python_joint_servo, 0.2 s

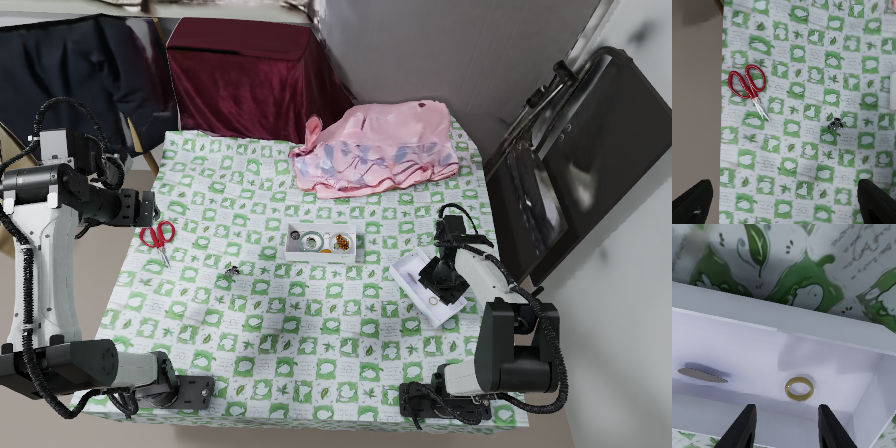R joints 1 83 50 -54 0 45, 242 -306 56, 6 -1 -100, -69 -72 -4, 40. L joints 13 78 97 -84 7 11, 279 355 297, 45 -1 -89, 2 -100 2, 94. Camera -148 -49 932, 55 0 -83, 3 -100 3
right.servo_j([0.021, 1.447, 0.880, -0.942, 0.006, 0.782])
right.gripper.move(0.040)
left.servo_j([0.235, 1.359, 1.701, -1.458, 0.119, 0.185])
left.gripper.move(0.094)

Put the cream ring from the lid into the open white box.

right.servo_j([0.018, 1.503, 0.849, -0.923, 0.003, 0.797])
